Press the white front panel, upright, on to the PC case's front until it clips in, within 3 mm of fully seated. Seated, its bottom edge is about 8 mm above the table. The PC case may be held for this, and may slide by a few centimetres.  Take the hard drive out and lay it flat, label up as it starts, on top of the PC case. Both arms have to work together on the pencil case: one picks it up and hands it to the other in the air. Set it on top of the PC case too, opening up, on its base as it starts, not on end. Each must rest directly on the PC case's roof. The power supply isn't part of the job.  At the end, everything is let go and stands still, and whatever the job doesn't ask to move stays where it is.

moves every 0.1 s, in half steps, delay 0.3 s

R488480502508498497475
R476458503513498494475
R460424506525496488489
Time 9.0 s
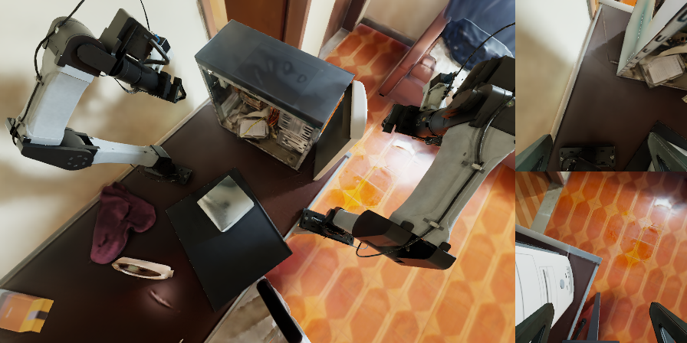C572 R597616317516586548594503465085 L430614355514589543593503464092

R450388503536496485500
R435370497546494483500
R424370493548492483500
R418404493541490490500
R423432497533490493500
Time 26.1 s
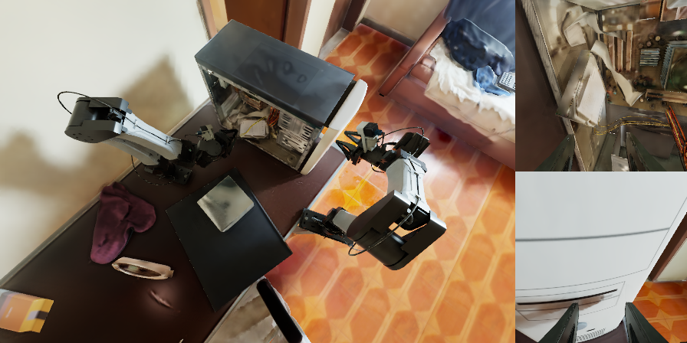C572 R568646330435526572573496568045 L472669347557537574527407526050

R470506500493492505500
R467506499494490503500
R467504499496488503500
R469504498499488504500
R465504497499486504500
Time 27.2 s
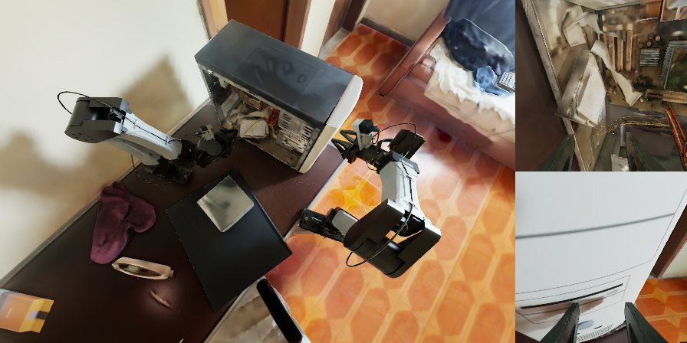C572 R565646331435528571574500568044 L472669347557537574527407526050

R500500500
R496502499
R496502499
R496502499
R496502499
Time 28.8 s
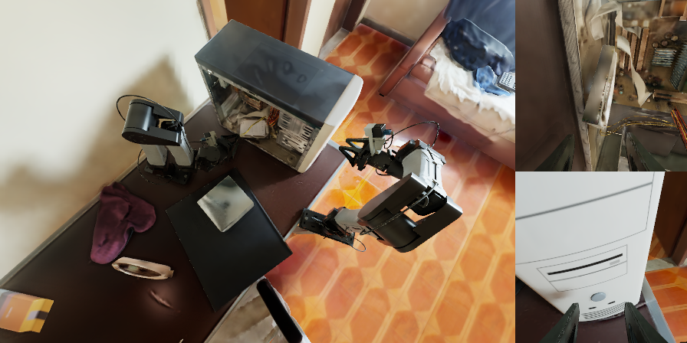C572 R572645322429529565570517569044 L473680347561529574517404523050

R520490509515500492500 L511500523
R518490510509502495500 L519498520
R518490510508502497500 L523494519
R513490508506502499500 L521496521
R509494505 L521496521
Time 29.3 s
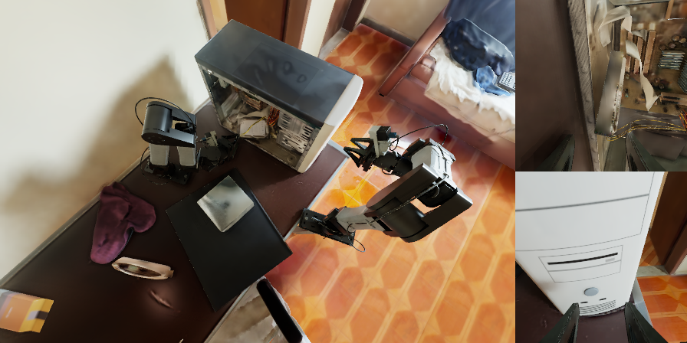C572 R574645322429528565569506572044 L473682350561529574519404522050

R504496501 L521498521
L521498523
L517498520
L512500514
L510500511
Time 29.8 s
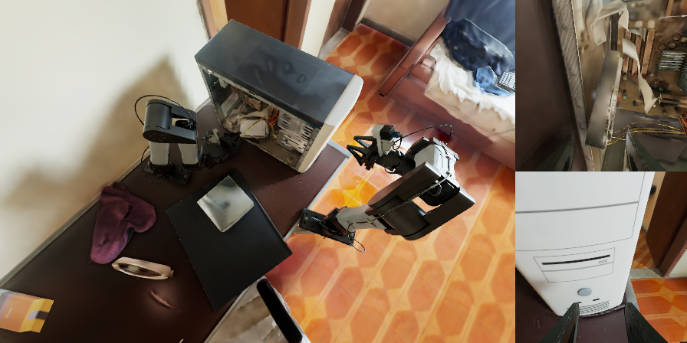C572 R576644323430527566569504572044 L475681352561528574518404522050

L510500511
L510500511
L508500511
L507500507
L503500504
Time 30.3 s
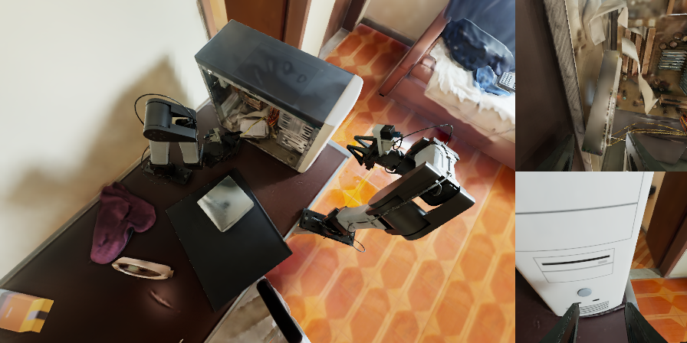C572 R576644323430526566569504572044 L476681353561529574518404522050

hold
hold
hold
hold
L500498502500500500460
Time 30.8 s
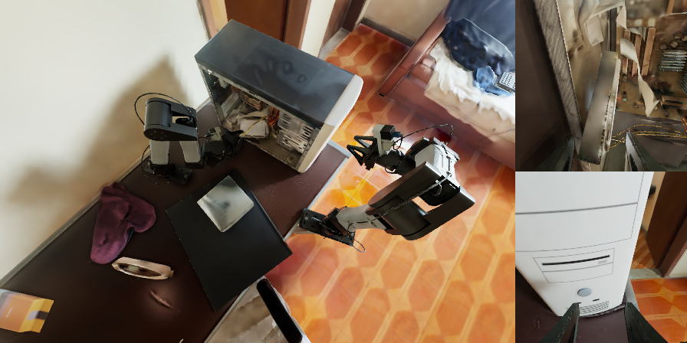C572 R576644323430526566569504572044 L477681354561529574519404522050

L502500500500500500460
L502492502499498496472
L503490504501498494476
L503490504501498494476
L503490504501498496476
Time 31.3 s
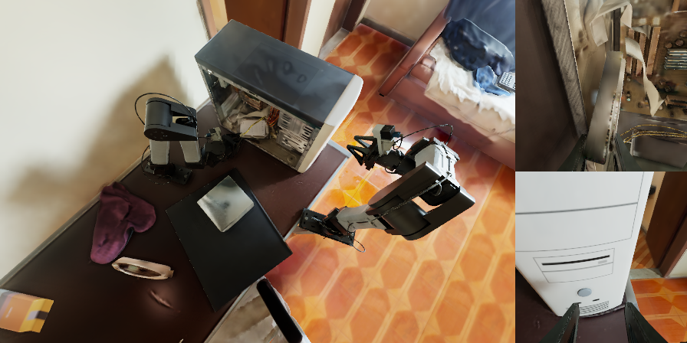C572 R576644323430526566569504572044 L477682354561531573521405522026

L503488504
L503484504
L499470504
L493456505
L487444506
L479438507501498494490
L475432508501498492490
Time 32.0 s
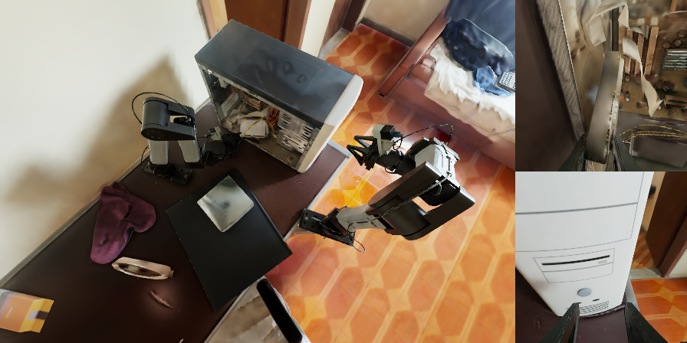C572 R576644323430526566569504572044 L477679354560531573522405522024

L475426510503496490490
L483440508504496487490
L491450507504496483490
L497464507504496485490
L499466506502496486490
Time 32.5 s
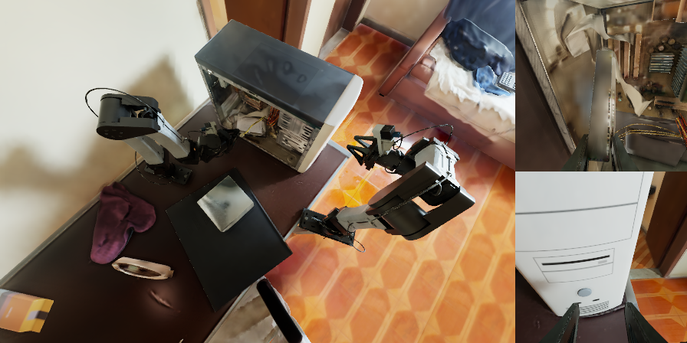C572 R576644323430526566569504572044 L473673355560534572526406523022

L499464506504494485490
L499464506504494485490
L499468506504494487490
L499476506503494490490
L497488505501494494490
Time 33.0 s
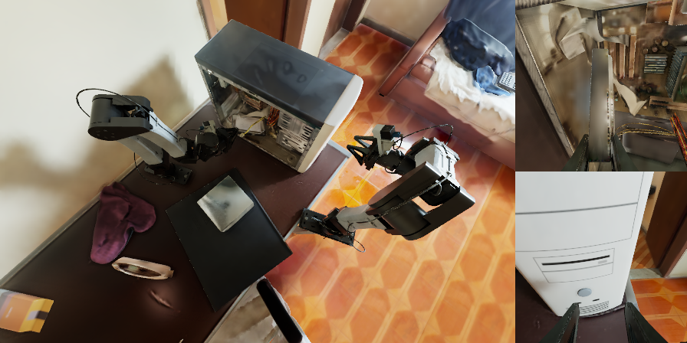C572 R576644323430526566569504572044 L473671355561533572525406523021

L498494502
hold
hold
hold
hold
